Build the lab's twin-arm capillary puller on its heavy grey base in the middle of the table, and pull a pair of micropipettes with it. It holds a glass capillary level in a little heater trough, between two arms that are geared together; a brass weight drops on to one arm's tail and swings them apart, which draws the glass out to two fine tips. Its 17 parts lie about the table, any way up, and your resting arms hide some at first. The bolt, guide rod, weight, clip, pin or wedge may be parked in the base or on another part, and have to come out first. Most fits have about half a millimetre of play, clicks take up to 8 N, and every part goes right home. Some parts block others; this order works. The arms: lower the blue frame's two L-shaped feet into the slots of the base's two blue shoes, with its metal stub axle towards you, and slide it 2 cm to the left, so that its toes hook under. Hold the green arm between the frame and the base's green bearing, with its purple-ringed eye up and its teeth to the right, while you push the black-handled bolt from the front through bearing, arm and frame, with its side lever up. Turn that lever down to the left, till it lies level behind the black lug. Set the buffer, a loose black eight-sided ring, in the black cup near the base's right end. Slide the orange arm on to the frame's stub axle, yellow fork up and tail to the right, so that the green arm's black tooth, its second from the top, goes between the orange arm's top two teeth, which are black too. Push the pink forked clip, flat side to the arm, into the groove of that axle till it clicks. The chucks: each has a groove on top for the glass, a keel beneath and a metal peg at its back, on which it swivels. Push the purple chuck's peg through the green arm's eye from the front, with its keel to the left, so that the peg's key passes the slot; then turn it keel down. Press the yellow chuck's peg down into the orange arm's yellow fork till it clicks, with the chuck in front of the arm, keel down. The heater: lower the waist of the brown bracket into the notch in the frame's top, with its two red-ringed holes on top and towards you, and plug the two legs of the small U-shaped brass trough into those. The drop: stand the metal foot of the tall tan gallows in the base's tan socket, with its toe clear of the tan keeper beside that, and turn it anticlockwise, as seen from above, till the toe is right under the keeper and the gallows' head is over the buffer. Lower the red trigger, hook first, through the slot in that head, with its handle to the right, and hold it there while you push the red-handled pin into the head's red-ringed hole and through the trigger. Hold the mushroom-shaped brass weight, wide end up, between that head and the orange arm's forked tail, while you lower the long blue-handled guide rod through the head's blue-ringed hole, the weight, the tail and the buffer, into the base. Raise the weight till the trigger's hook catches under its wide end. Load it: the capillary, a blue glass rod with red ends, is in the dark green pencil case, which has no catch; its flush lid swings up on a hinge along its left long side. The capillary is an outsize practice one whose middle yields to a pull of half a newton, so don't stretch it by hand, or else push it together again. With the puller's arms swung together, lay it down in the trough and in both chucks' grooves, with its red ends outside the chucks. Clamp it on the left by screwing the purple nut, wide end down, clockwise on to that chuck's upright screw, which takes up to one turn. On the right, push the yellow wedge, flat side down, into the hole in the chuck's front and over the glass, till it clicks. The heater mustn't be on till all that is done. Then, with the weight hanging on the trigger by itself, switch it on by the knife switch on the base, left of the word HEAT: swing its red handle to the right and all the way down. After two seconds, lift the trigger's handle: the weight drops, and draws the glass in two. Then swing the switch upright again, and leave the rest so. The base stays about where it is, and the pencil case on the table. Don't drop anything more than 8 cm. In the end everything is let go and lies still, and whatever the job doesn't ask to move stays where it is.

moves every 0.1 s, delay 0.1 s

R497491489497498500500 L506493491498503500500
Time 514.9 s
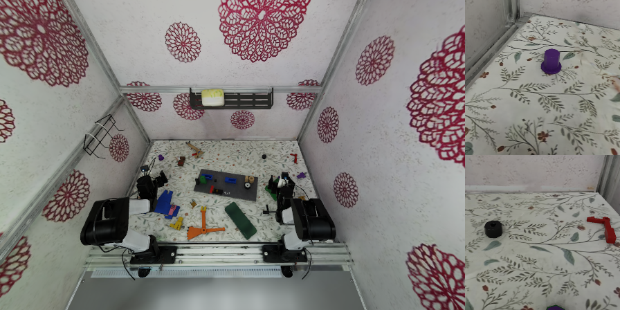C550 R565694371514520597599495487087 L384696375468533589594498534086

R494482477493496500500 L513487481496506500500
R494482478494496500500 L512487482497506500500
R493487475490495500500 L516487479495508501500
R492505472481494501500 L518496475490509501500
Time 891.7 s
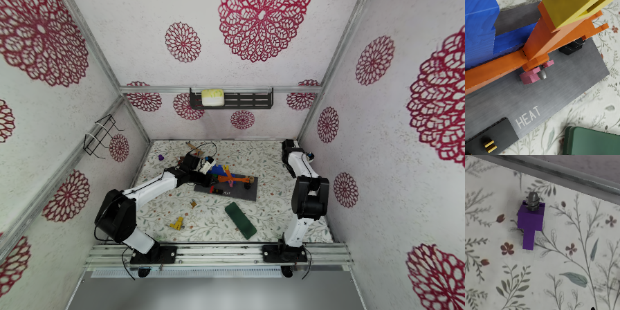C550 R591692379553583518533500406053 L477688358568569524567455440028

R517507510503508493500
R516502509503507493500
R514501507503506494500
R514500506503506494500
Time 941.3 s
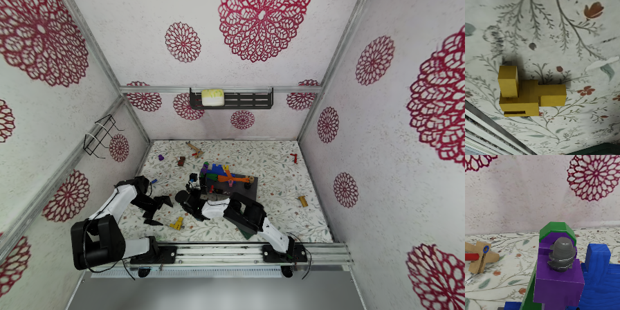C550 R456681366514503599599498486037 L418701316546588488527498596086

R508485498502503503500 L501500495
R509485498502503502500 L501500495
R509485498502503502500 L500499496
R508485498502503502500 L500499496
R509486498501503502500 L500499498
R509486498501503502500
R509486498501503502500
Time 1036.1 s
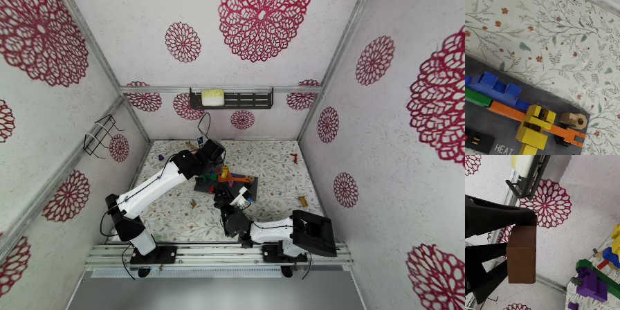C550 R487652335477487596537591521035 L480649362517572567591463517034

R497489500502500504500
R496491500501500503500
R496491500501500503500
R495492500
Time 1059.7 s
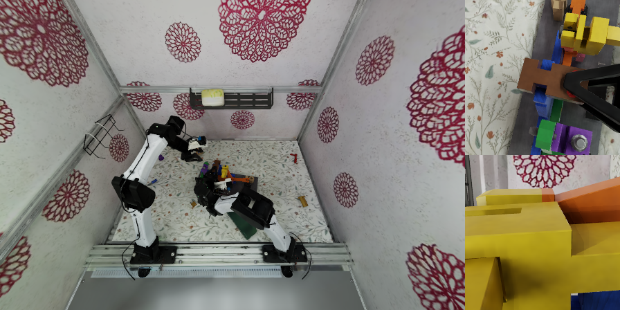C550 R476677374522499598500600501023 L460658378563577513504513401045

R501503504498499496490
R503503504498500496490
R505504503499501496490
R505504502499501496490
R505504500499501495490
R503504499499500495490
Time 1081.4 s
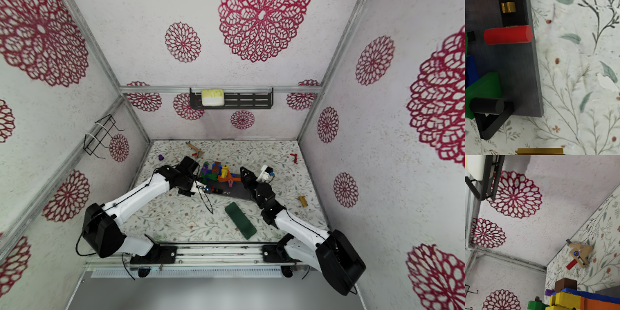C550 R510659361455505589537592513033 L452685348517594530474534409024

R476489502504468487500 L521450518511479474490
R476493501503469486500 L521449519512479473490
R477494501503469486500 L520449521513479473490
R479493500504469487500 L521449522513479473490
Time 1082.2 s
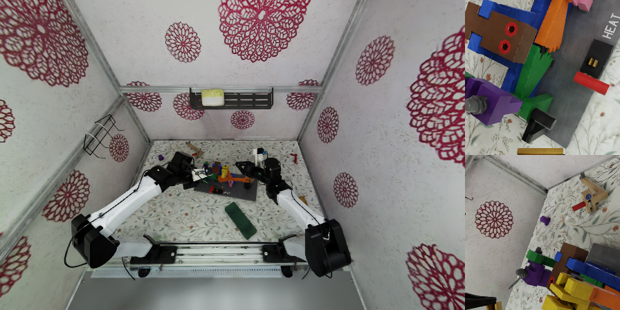C550 R503657366419522554547580537033 L459669356536577552528544415024

R486501500503470487500 L518458519513478473490
R488504500503471487500 L516458521514477473490
R489506499502471487500 L515457521514477472490
R491509498502472488500 L514456521515477472490
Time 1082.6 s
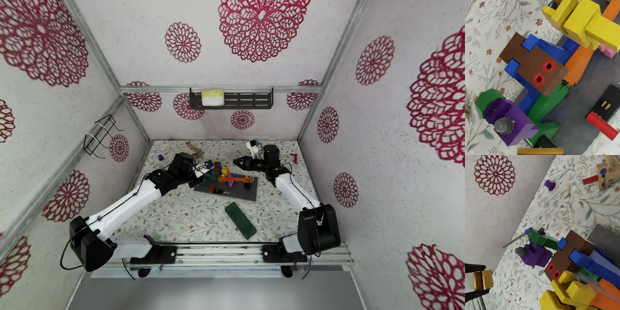C550 R501657369412532535546574549033 L463665358538569561548542423024

R492511498501472488500 L514455521516477472490
R493512496500473488500 L514456521516476471490
R493513495499474489500 L512457521516476471490
R494513493498476490500 L511458521516476470490
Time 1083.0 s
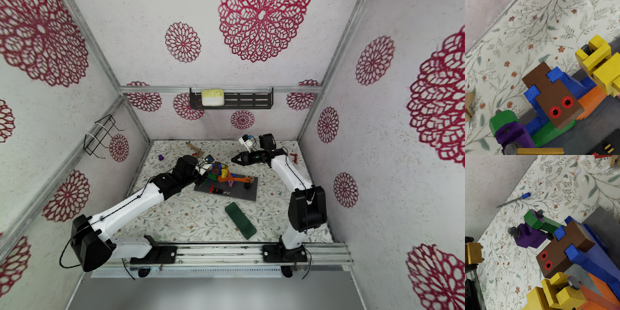C550 R498659373411543515543566562033 L467662362537557573569536437024

R495512490498479492500 L510461522515476470490
R495511488497482494500 L511465521514476471490
R496508487497488497500 L511468521514476471490
R496505489497492499500 L509470519514476471490
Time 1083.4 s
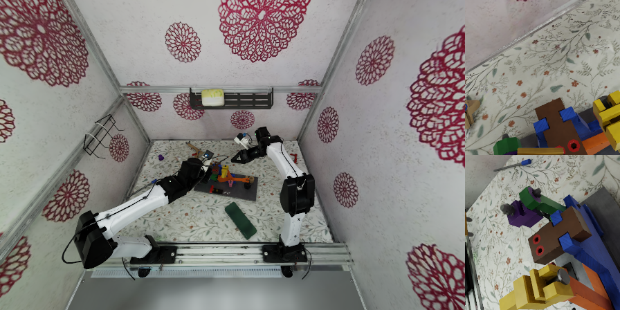C550 R498662373415552499537562570033 L471658366530543585587524457024

R495504492497495500500 L506472517514476471490
R494502496498496501500 L504473515514477472490
R494501499499497501500 L502484512512482477490
R493501500499497501500 L501494510511487482490
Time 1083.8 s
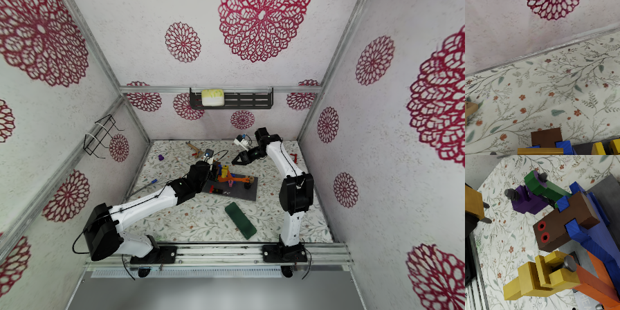C550 R499662371415553496536562570033 L474659370521533592596510474024

R493501501499498502500 L499493507509491486490
R493501501 L500494505508494489490
R493502501 L501491504509495489490
R493502501 L502493504508496490490
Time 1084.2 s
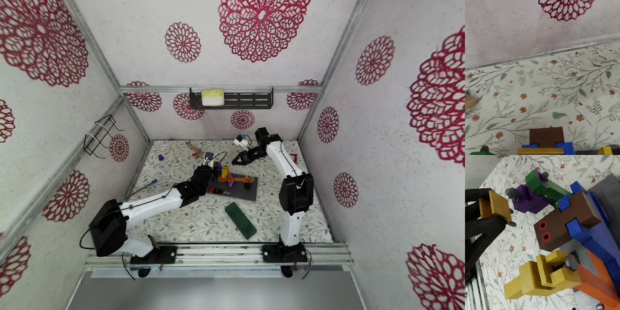C550 R499662371415553496536562570033 L474664371518531593598507479024

R493502501 L502494504507496491490
R493502501 L502491503507497491490
R493502501 L502488503508497491490
R494501501 L502487503508497492490
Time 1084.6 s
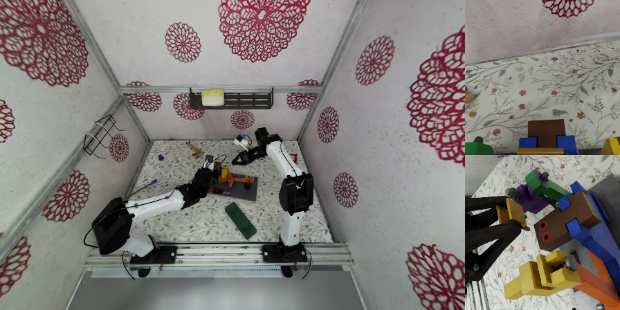C550 R499662371415553495536562570033 L474669371518530594598506480024

R494500501 L502488503507497492490
R496498501 L502489502507497493490
R497495501 L501489502506497493490
R497495501 L502488502506497493490
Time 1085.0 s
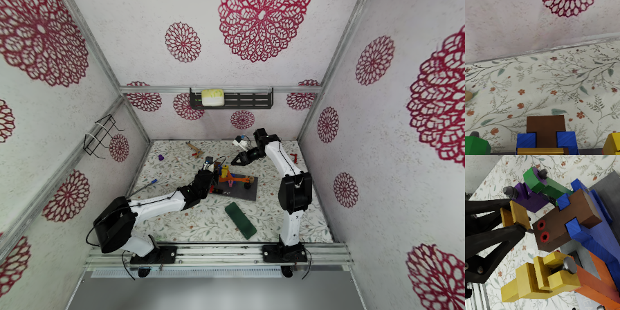C550 R498664371416553494535563569033 L474671371518530594598505480024

R498495500 L502485503506497493490
R498495500 L502483502506497493490
R497495500 L501482502506497493490
R497495500 L501482502506497493490
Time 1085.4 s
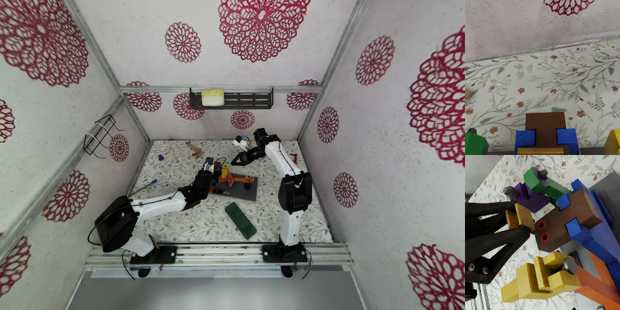C550 R498663371415553494535563569033 L474672371518529594598505480024

R498495501 L501482502506497493490
R498496500 L501482502506497493490
R498495500 L501483502506497493490
R498495500 L501483502506497493490
R498495500 L501485501505498494490
R498495500 L501487500504498495490
R498496500 L501488500504498495490
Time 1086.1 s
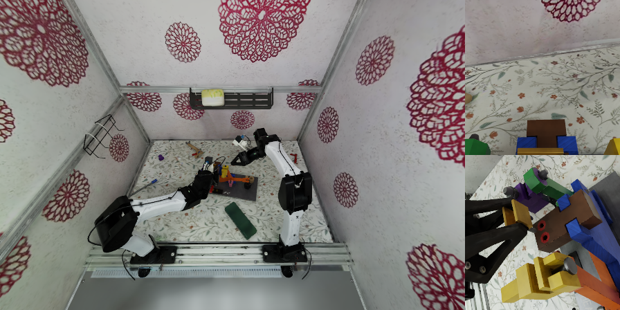C550 R498663371415553494535563569033 L474671372517527595598504481024

R498496501 L501488500504498495490
R498496501 L501488500504499496490
R498497501 L501488501504499496490
R499498500 L501488501504499496490
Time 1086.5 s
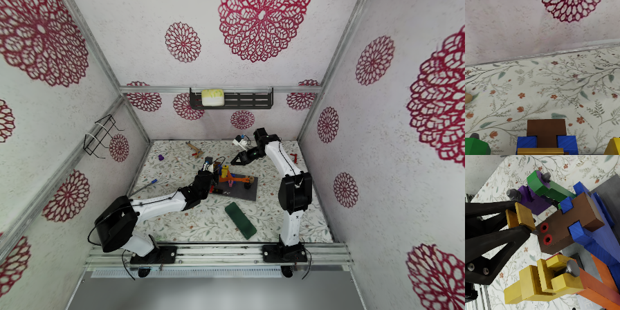C550 R497663371415552494534563569033 L474671372517527595598503481024

L502487501504499496490
L502488500504499496490
L502488500504499496490
L501488501504499496490
L501488501504499496490
L501488501504499496490
L502488500503499496490
L502488500503499496490
L502488500503499496490
L501488501503499496490
L501488501503499496490
L501488501503499496490
L502481501503499496490
L504474501503499496490
L504475502503499497490
L503476501504499497490
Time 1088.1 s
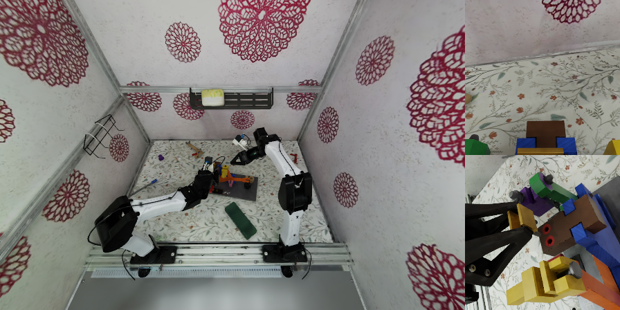C550 R497662371415552494534564570033 L475669372517526595598502482024

L500485500503499497490
L499491499503499498490
L499492499503499498490
L498495499502499498490
L498498499502500498490
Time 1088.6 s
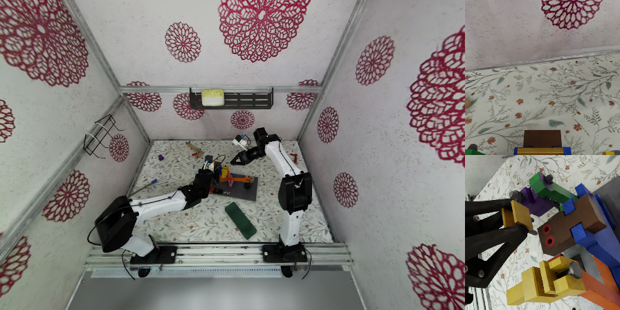C550 R497662371415552494534564570033 L475668372517525595598502482024

L498499499502500498490
L499497499502500498490
L501494499503500497490
L501493500503500497490
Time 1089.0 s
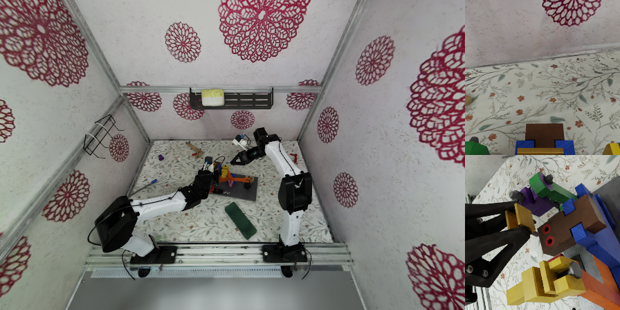C550 R497662371415552494534564570033 L474670372517526595598502482024

L500493500502500498490
L500494500
L501494500
L501494499
L500494500
L500494500
L500494500
L501494499
L501494499
L501494500
L500494500
L500494500
L500494500
L500494500
L500494500
L501494500
L500494500
L500495500
L500495500
L500495500
L500495500
L500495500
L500495500
L500496500
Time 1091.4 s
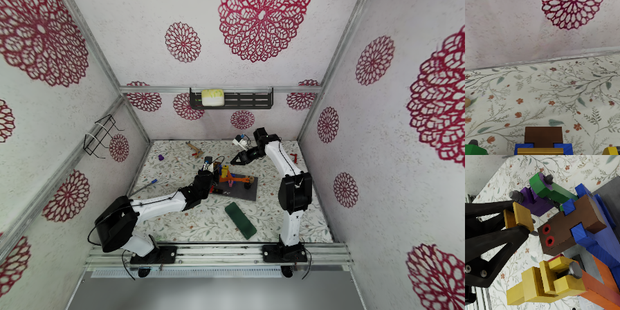C550 R497662371415552494534564570033 L474669372517524595598501482024

L500496499
L500500499
L500504499502500500490
L499505499
L499507499
L500508500
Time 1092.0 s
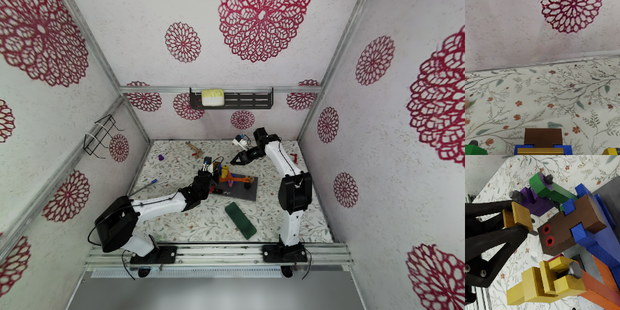C550 R497662371415552494534564570033 L474669372517523596598500482024

L501508500
L500510500500499502490
L500512500
L500513500
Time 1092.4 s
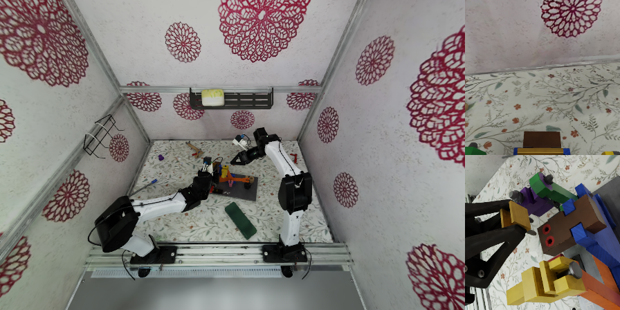C550 R497662371415552494534564570033 L474668372518521596598498482024

L500515500499500503490
L501515500499500503490
L501516501499500504490
L501515501499500504490
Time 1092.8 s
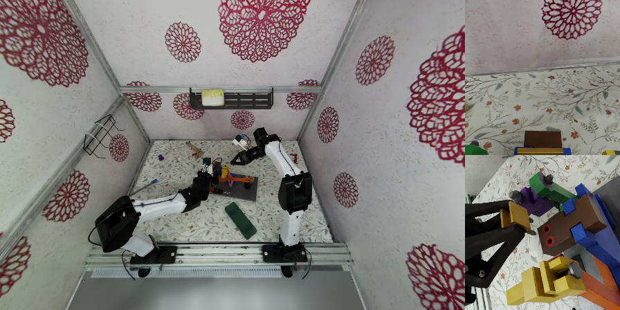C550 R497662371415552494534564570033 L474669371517520597598498483024

L501515501499500504490
L501515500499500504490
L501516500498500504490
L501516500498500504490
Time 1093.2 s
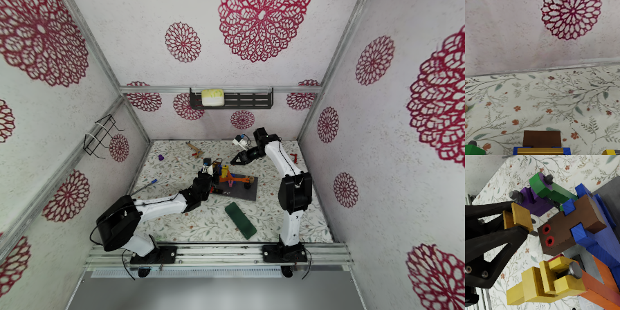C550 R497662371415552494534564570033 L474669372518519597598498482024

L500515500498500504490
L500515500498499504490
L500515500498499504490
L500514500498500504490
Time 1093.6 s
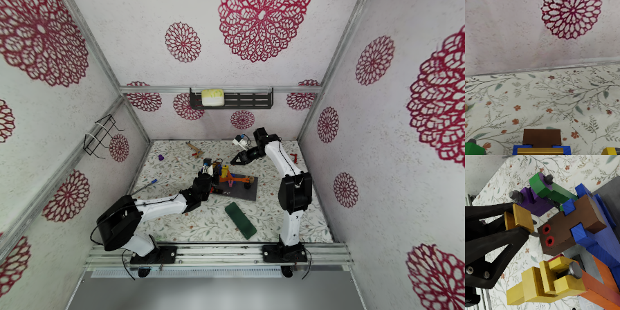C550 R497662371415552494534564570033 L474670371517519597598498483024

L500514501498500503490
L500513501498500503490
L501513500498500503490
L501513500498500504490
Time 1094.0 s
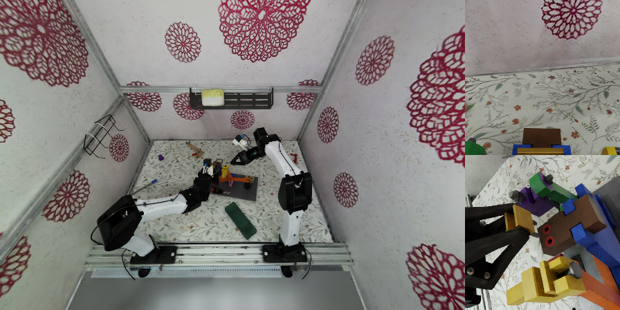C550 R497662371415552494534564570033 L474670371517518597598498483024

L501513500498500504490
L500514501498500504490
L500513501498500504490
L500513501498500504490
L500514500498500504490
L501514500498500504490
L500514500498500503490
L500514501498500504490
L500514501498500504490
L500514501498500504490
L501514500498500504490
L501514500498500504490
L500514501497500504490
L500514501497500504490
L500514501497500504490
L501514500497500504490
L501514500497500504490
L501513500498500503490
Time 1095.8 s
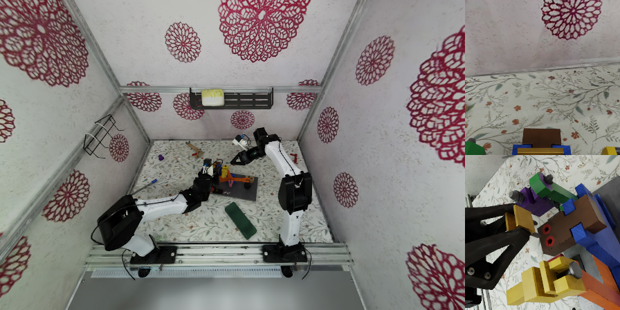C550 R497662371415552494534564570033 L474670371517518597598498483024

L500511500498500503490
L500511500498500503490
L500510500498500503490
L500510500498500503490
L500515500498500503490
L500518501498500503490
L500520501498500503490
L500517501
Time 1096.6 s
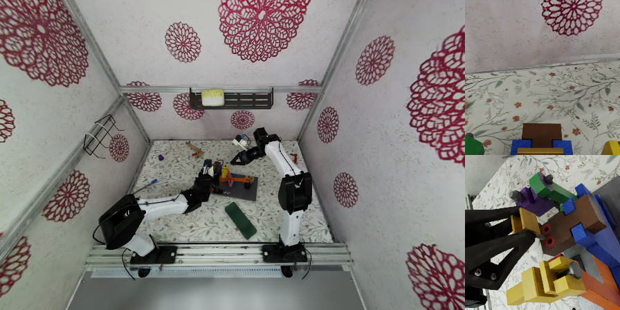C550 R497662371415552494534564570033 L474673372517520596599500483024

L500511500
L501504500
L500501500
L500498500
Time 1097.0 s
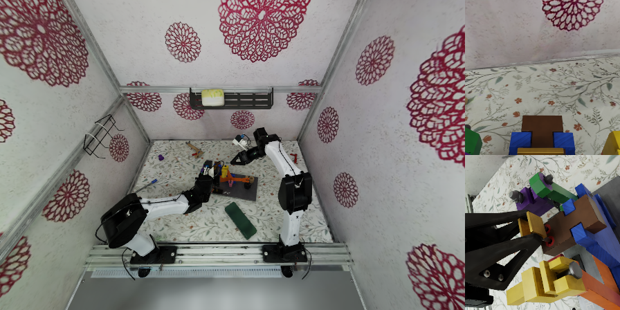C550 R497662371415552494534564570033 L474674372517520596599500483024

L500496500
L500496499
L500495499
L500495500
L500496500
L500496500
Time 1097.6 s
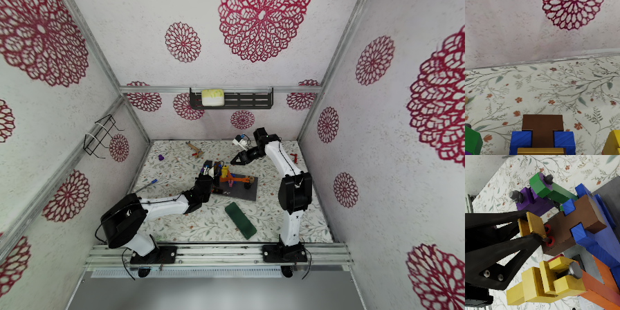C550 R497662371415552494533564570033 L474674371517521596598500483024

L501496500
L500496500
L500496500
L500496500
L500496500
L500496500
L500496500
L501496500
L501496500
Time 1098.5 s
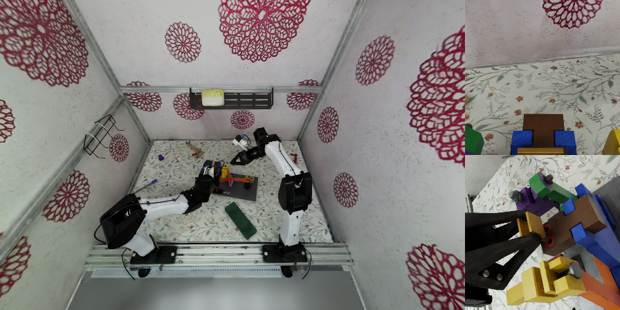C550 R497662371415552494533564570033 L474674371517522596598502483024

L501497500
L501496501
L501497501
L501497501
L501497501
L501497501
L501496501
L501497500
L501497500
L501497500
L500497501
L501497501
L501497501
L503497501
L504497503
L504497502
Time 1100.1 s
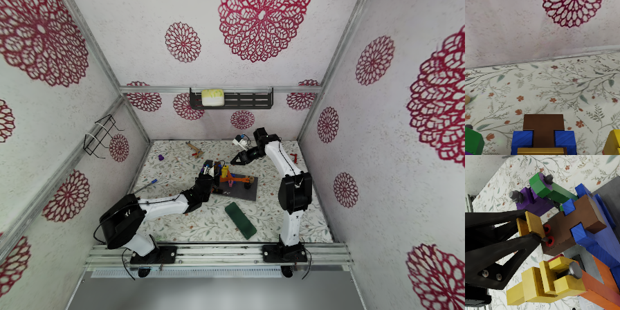C550 R497662371415552494533564570033 L474674371517522596598502483024

L503499502
L501502501
L500503500
L499503499
L498503499
L498503499
L498503499
L499503499
L499503499
L499503499
L499503499
L499503499
L499503499
L499503499
L499503499
L499503499
L499503499
L498503499
L499503499
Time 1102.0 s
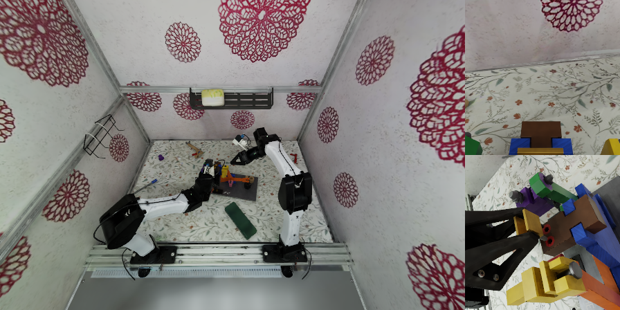C550 R497662371415552494533564570033 L475673372517521596598501483024

L499502499
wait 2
L499501500
L499503500
L500504500
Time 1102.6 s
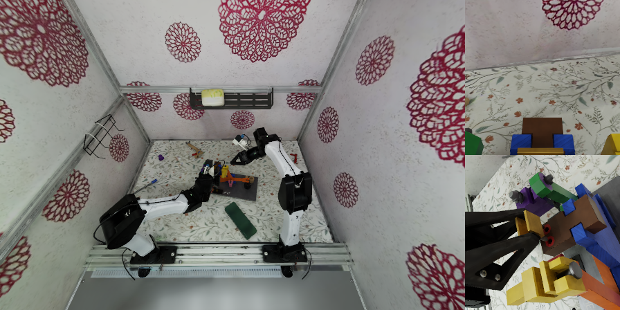C550 R497662371415552494533564570033 L474673372517521596598501483024

L500504500
L500504500
L500506501
L501506501
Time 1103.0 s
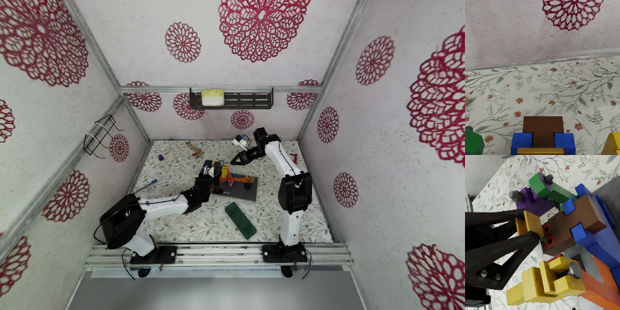C550 R497662371415552494533564570033 L474674371517521596598501483024

L501507501
L501508501
L501509501
L501510501
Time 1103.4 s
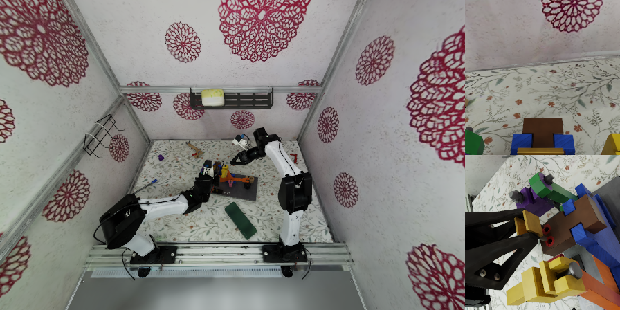C550 R497662371415552494533564570033 L474673371517520597598500483024

L501511501
L501511501
L501511501
L501511501
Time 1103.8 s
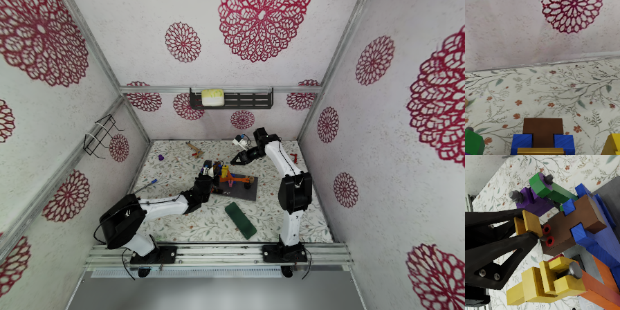C550 R497662371415552494533564570033 L474673371517519597598500483024

L501511501498500502490
L501511501498500502490
L501511501498500502490
L501511501498500502490
L501511501498500502490
L501511501
L501508501
L500506500
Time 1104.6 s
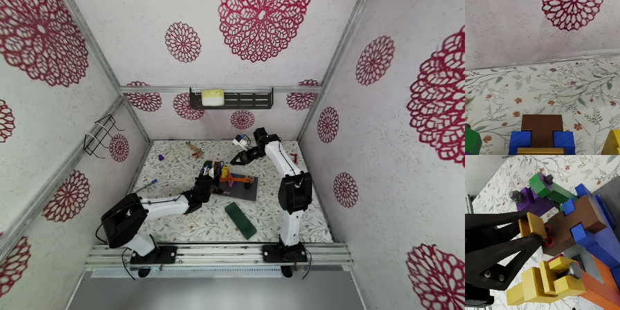C550 R497662371415552494533564570033 L475675372517520596598500483024

L500504500
L500504500
L500505500
L500504500
L500504500
L500504500
L500504500
L500504500
L500504500
L500504500
L500504499
L500503499
L500503499
L500502500
L500502500
L500505500
L500508500
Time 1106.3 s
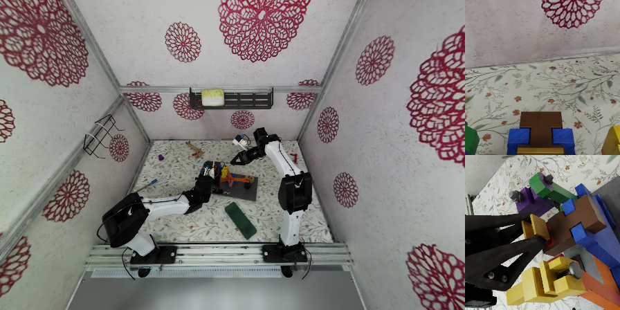C550 R497662371415552494533564570033 L475675372517521596598501482024

L500508500
L500505500
L500502500
hold
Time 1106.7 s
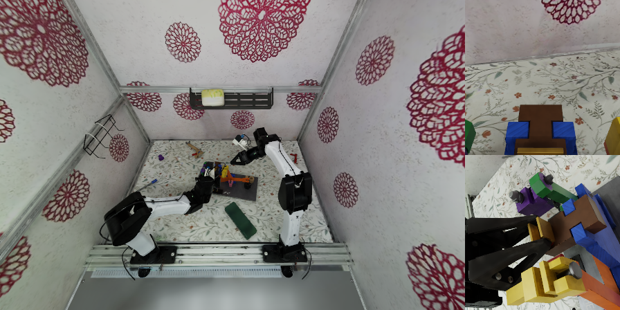C550 R497662371415552494533564570033 L475678372517521596598501483024

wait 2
L500504499
L499508498499501502490
L498512497497501503490
L498515497496501505490
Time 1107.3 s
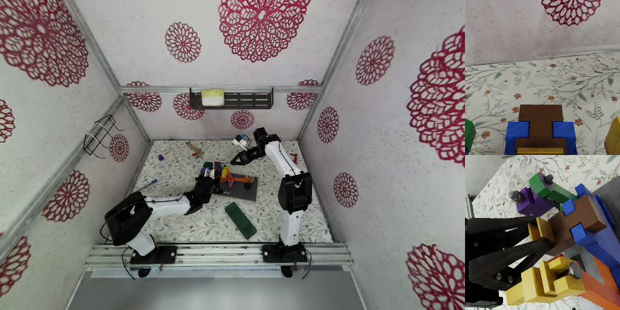C550 R497662371415552494533564570033 L475678372517521596598501482024

L498519496494501506490
L497523496493501507490
L496526495492501508490
L495530495491501509490
L496530494491501510490
L495530494491501510490
L495530495491501510490
L495529495491501509490
L496524495493501508490
L497518497495501506490
L497513497496500505490
L498509498497500503490
L499504499499500502490
L500499500500500500490
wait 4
L499504499499500501490
L499508499498500503490
L498512498497500504490
L497516498496501504490
L497520497496501505490
L497524496495501506490
L496527496494501508490
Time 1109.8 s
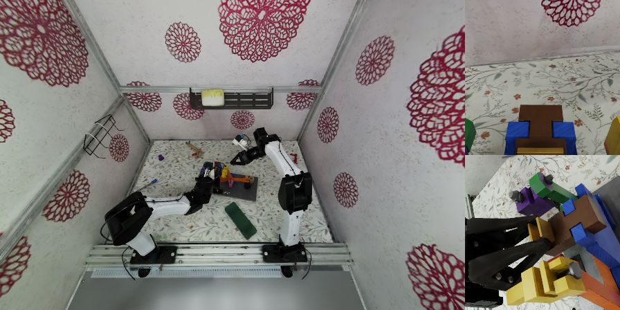C550 R497662371415552494533564570033 L475678372517520597598500482024

L496531495492501509490
L495535494491501510490
L495538494490501511490
L495538494491501511490
